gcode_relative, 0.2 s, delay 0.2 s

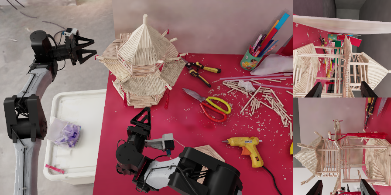R 342 -21 152, 94 -34 0, 0 -1 -100, 56. L 634 187 144, 23 -97 -1, 3 0 100, 56. Camera -14 -7 887, 50 -2 -87, -1 -100 1

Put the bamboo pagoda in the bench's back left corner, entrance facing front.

T1 G91 G1 X0.1 Y0.4 Z0.0 A0.0 B0.0 C0.0 S56.3
T2 G91 G1 X0.7 Y-0.1 Z0.0 A0.1 B-0.1 C0.1 S55.6
